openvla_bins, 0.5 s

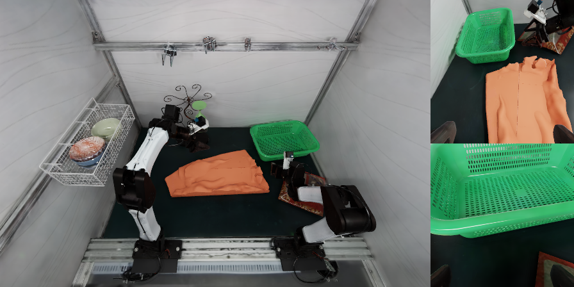R 360 117 953, 3 -37 93, 100 3 -3, 94. L -44 -22 800, 85 18 49, 13 83 -54, 93. Camera 881, 0 -66 -75

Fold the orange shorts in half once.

128 128 128 128 128 128 255 128 128 129 128 127 127 255
